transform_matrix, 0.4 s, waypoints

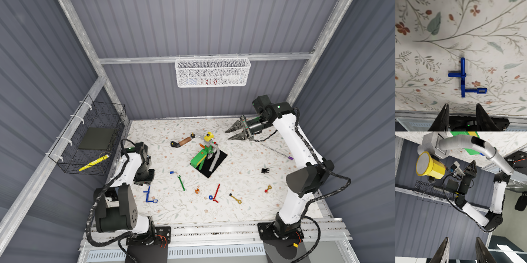R 315 -68 342, -11 91 -39, -94 -22 -25, 32. L 216 337 88, -11 7 -99, -4 -100 -7, 33. Camera -118 74 898, 64 -1 -77, -3 -100 -1
right matrix: 0.311 -0.944 -0.112 0.315 -0.342 -0.222 0.913 -0.068 -0.887 -0.246 -0.392 0.342; gripper: 0.032
left matrix: 0.993 -0.038 -0.114 0.216 -0.030 -0.997 0.069 0.337 -0.116 -0.065 -0.991 0.088; gripper: 0.033

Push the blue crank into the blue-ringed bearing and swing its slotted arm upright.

right matrix: 0.311 -0.944 -0.113 0.315 -0.341 -0.222 0.914 -0.068 -0.887 -0.245 -0.391 0.342
left matrix: 0.979 -0.027 -0.203 0.197 -0.015 -0.998 0.059 0.339 -0.205 -0.054 -0.977 0.070; gripper: 0.032
